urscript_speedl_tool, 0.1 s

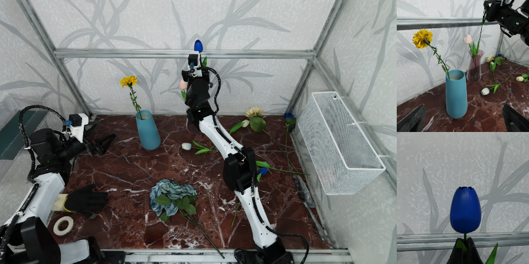R 1 440 739, 12 -42 90, 99 -3 -14, 3. L -344 586 494, 65 10 76, 76 -2 -65, 94. Camera 885, 0 77 64, 100 0 0

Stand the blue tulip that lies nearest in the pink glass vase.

speedl(in_tool([-0.124, -0.029, 0.008, 0.05, -0.29, -0.08]), a=5) # right
rq_move(255) # right
speedl(in_tool([0.000, 0.000, 0.000, 0.00, 0.00, 0.00]), a=5) # left
rq_move(0) # left
